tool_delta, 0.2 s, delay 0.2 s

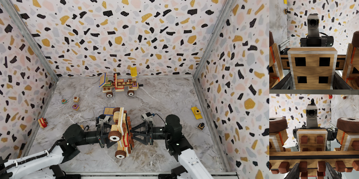R -26 651 275, -100 5 2, 5 99 -16, 45. L -93 654 274, 99 -3 11, -4 -99 16, 63. Camera 907, -2 77 63, 100 3 0

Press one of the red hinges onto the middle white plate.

R500500500500500500455 L497500516500499500459
